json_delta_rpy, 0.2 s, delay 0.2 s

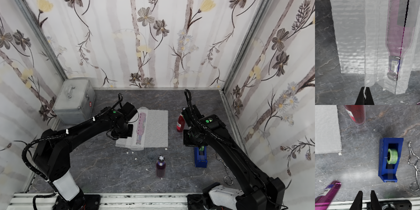R 221 -223 187, 24 -1 -97, -6 -100 0, 14. L 302 107 103, 19 -2 -98, -6 -100 1, 3. Camera -125 -56 883, 63 -1 -77, 0 -100 1

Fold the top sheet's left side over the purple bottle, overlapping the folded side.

{"left": {"position": {"x": 0.1, "y": -27.3, "z": -1.2}, "rotation": {"roll": 0.0, "pitch": -0.1, "yaw": -0.2}, "grip": 0.00}}
